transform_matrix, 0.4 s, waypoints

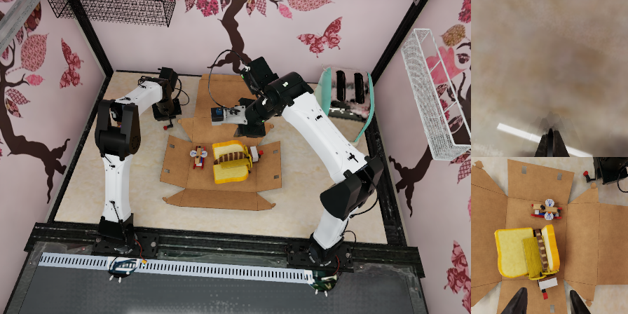R 279 -25 269, 14 47 -87, 96 16 24, 37. L 496 253 20, 25 8 -97, 31 -95 0, 5. Camera -184 -35 915, 50 1 -87, 6 -100 2
right matrix: -0.256 0.956 0.144 0.279 0.870 0.163 0.466 -0.025 0.422 0.244 -0.873 0.269; gripper: 0.037
left matrix: 0.917 0.314 0.246 0.496 0.302 -0.950 0.084 0.253 0.260 -0.003 -0.966 0.020; gripper: 0.005

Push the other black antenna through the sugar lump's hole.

right matrix: -0.256 0.956 0.143 0.279 0.869 0.163 0.467 -0.025 0.423 0.244 -0.872 0.269
left matrix: 0.917 0.309 0.253 0.496 0.298 -0.951 0.081 0.252 0.265 0.001 -0.964 0.079; gripper: 0.001
